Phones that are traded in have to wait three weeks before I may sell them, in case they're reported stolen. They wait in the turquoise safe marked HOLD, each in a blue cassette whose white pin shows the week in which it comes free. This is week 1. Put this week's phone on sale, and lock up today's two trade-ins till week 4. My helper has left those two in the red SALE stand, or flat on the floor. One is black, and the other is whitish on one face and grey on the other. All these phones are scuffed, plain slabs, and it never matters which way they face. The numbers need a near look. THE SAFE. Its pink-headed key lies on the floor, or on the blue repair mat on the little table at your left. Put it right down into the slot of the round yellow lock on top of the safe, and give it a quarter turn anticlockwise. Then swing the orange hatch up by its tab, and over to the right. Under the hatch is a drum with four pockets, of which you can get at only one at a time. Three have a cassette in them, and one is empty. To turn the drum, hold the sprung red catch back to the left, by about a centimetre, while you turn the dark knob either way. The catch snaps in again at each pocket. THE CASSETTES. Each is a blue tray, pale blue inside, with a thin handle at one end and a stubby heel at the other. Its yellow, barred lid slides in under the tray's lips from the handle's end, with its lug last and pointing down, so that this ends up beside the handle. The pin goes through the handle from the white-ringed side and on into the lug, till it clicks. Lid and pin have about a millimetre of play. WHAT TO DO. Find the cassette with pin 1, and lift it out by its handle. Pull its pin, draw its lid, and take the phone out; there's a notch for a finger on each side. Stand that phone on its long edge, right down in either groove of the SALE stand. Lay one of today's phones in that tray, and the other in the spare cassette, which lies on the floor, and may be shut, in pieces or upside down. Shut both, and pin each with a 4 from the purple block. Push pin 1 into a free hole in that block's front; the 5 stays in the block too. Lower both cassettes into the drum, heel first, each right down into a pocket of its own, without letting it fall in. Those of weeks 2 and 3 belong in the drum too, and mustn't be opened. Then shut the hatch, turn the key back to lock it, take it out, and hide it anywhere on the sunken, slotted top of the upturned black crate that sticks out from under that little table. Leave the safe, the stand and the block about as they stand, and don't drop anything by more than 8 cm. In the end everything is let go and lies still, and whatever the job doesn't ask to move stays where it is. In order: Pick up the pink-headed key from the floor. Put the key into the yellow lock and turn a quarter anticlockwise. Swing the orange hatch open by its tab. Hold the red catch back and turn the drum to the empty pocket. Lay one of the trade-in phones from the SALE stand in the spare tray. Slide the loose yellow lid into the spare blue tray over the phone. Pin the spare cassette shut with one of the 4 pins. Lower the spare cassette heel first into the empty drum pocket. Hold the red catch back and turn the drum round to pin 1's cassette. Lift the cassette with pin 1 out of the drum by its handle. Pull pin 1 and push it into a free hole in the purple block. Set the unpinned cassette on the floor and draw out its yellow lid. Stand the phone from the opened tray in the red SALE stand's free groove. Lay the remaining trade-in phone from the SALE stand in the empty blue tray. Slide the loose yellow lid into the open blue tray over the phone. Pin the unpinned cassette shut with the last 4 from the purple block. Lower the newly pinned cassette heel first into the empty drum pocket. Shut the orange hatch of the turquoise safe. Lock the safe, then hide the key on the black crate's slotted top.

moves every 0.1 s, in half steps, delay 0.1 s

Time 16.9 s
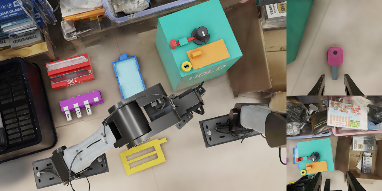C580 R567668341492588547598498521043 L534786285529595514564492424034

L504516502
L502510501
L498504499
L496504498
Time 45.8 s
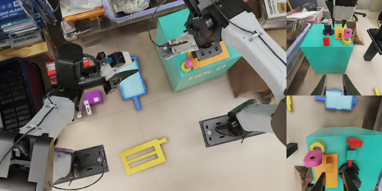C580 R536717319490599502467495594030 L496718309589534532534500406029

R509522484491498496500
R506514492494500498500
R503506497
hold
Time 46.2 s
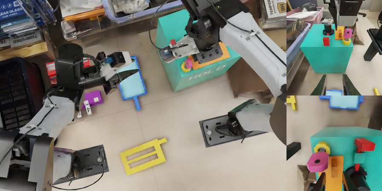C580 R537720317492600498466499594030 L496718309589534532534500406029

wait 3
R502506501
R501510503
R501514503
R499516502
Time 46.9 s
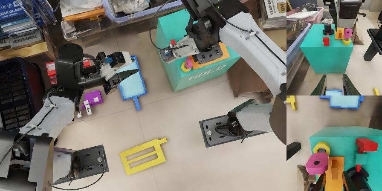C580 R537721318492600498466500594030 L496718309589534532534500406029

R500514500
R498512499
R498514499
R498514499
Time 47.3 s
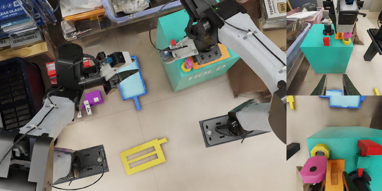C580 R537724318492600498466499594030 L496718309589534532534500406029

R499510497
R499504497
R498500499
hold
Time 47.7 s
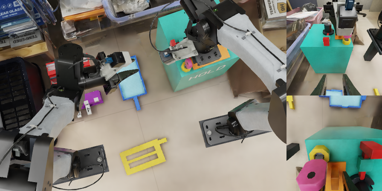C580 R537725318492600497466500594030 L496718309589534532534500406029

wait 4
R497498501500500500495
R497498501500500500495
R499498502500500500494
R499498502500500500494
R499498502500500500494
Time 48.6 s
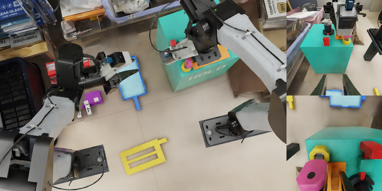C580 R537726318492600497466500594022 L496718309589534532534500406029

R497498501500500500494
R499498502500500500494
R499498502502500501494
R499496502502500501495
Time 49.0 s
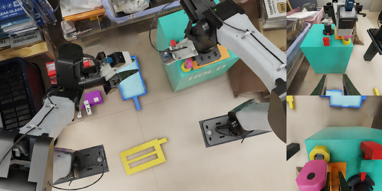C580 R537726318492600497466500594014 L496718309589534532534500406029

R499496502502500501495
R499496502500500500495
R499496502500500500495
R499496502502500501507
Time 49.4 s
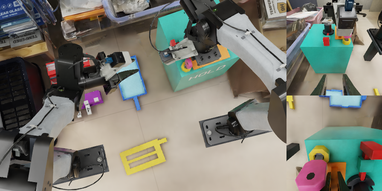C580 R537726318492600497466500594012 L496718309589534532534500406029

R498496504
R499496502
hold
R499496502
hold
R499498502
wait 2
R501490503
R504480502
R506468507501500503500
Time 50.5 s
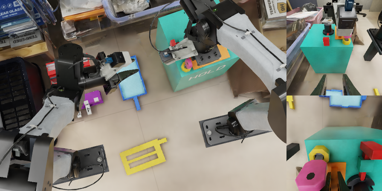C580 R537726318492600497466500594012 L496718309589534532534500406029

R508458508
R516448509502500505500
R523442512501500507500
R534438516501502507500
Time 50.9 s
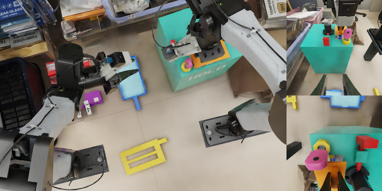C580 R539720318491599496466501594012 L496718309589534532534500406029

R544438519502502505500
R554442522502504505500
R563446526503504503500
R570456529503504503500
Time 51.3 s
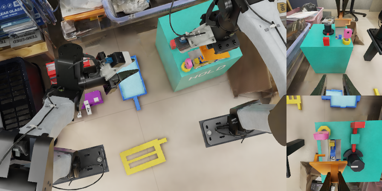C580 R545710321486599494468501595012 L496718309589534532534500406029

R576464530504504502500
R580478531502506501500
R584488533501508498500
R586500534502508496500
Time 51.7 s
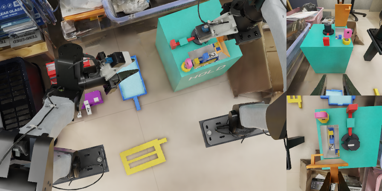C580 R555705324479598494471499596013 L496718309589534532534500406029

R584508533501508492500
R573512528500508489500
R565518525501506487500
R564522524502504486500
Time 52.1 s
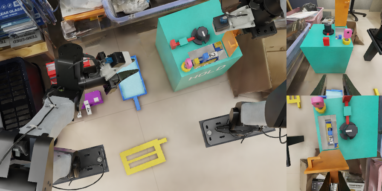C580 R563704327474596495475499597013 L496718309589534532534500406029

R564526523500506485500
R556526521501504483500
R554526521499504482507
R552528520498504484500
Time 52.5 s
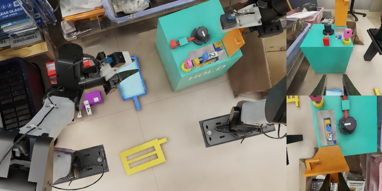C580 R566705328473596496476498597013 L496718309589534532534500406029

R552530520498504484500
R551530519498504484500
R547530517497504486500
R543530516497504486500
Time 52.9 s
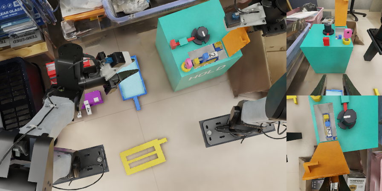C580 R570706329474596496478498598014 L496718309589534532534500406029

R538526514498502488500
R532524511498502488500
R528522512498502488500
R524520510498502490500
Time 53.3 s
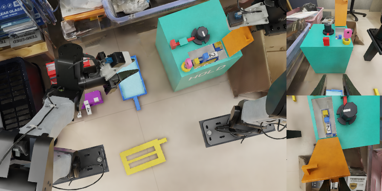C580 R572707330475597496479498598014 L496718309589534532534500406029

R522520509498502490500
R522518509497502492500
R518518508497502492500
R513514505498502495500
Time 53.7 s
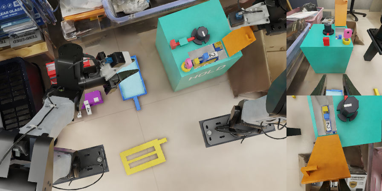C580 R574708331477597496478499598014 L496718309589534532534500406029

R507510503
R506510502
R504508502
R502508501
